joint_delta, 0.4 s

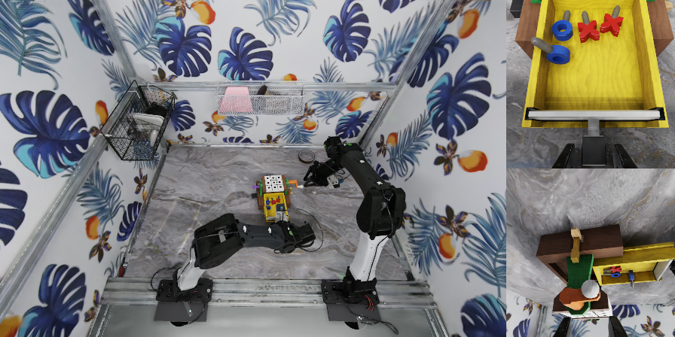R joints 6 113 103 -71 -31 105, 399 -175 158, 6 53 -84, -99 11 0, 29. L joints -71 118 78 -35 -43 -70, 246 -52 51, 70 6 -71, 8 -100 0, 31. Camera -137 54 907, 63 0 -78, 1 -100 0

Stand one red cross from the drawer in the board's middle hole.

R500500500500500500502 L492481568390493467501
